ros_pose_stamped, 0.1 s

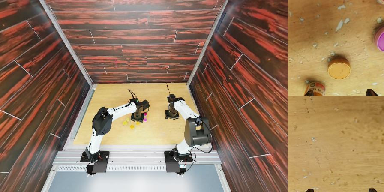R 269 -276 88, -1 -1 -100, 0 -100 1, 55. L 262 -1 57, -3 4 -100, -21 -98 -3, 55. Camera -112 -56 884, 62 0 -79, 0 -100 0
right_pose: {position: {x: 0.2693, y: -0.2755, z: 0.0882}, orientation: {x: 1.000, y: -0.001, z: -0.003, w: 0.003}}
right_gripper: {position: 0.0553}
left_pose: {position: {x: 0.2618, y: -0.0007, z: 0.0574}, orientation: {x: -0.994, y: 0.107, z: 0.017, w: 0.016}}
left_gripper: {position: 0.0553}

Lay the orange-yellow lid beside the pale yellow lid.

right_pose: {position: {x: 0.2695, y: -0.2755, z: 0.0881}, orientation: {x: 1.000, y: -0.001, z: -0.003, w: 0.003}}
right_gripper: {position: 0.0557}
left_pose: {position: {x: 0.2602, y: -0.0028, z: 0.0625}, orientation: {x: -0.994, y: 0.108, z: 0.007, w: 0.003}}
left_gripper: {position: 0.0559}
